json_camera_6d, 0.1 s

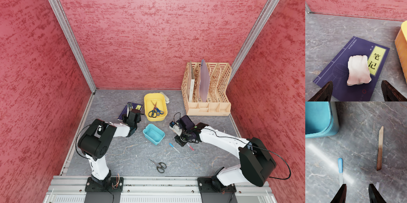R 167 241 866, -23 41 88, 73 -53 43, 33. L -155 92 976, -20 -32 93, 98 -15 15, 76. Camera 885, 2 -64 -77
{"right": {"position": [0.167, 0.241, 0.866], "rotation": [-0.647, -0.740, 0.182, 0.728, -0.530, 0.435], "gripper": 0.033}, "left": {"position": [-0.155, 0.092, 0.976], "rotation": [-0.090, -0.936, -0.339, 0.977, -0.149, 0.155], "gripper": 0.076}}

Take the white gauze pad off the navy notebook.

{"right": {"position": [0.161, 0.251, 0.860], "rotation": [-0.650, -0.724, 0.231, 0.733, -0.519, 0.439], "gripper": 0.032}, "left": {"position": [-0.156, 0.091, 0.977], "rotation": [-0.090, -0.937, -0.338, 0.976, -0.151, 0.158], "gripper": 0.076}}
